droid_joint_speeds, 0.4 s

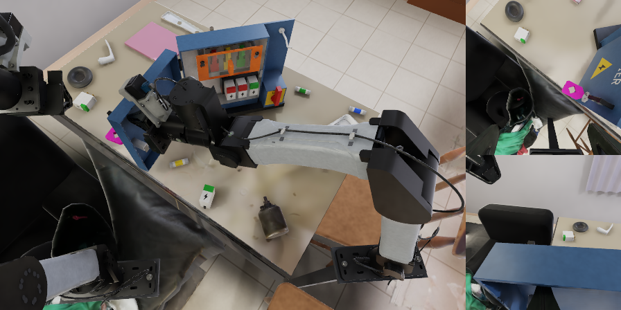R joints 61 116 85 15 -5 -1, 285 227 217, 39 88 -26, 91 -40 -1, 0. L joints 13 76 98 -85 5 11, 266 359 304, 46 2 -89, 2 -100 -1, 92. Camera -60 53 693, 46 -5 -88, -6 -100 2

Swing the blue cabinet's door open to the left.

[0.00, 0.09, 0.14, -0.05, 0.02, 0.02, 1.00, 0.00, 0.00, 0.00, 0.00, 0.00, 0.00, 0.00]
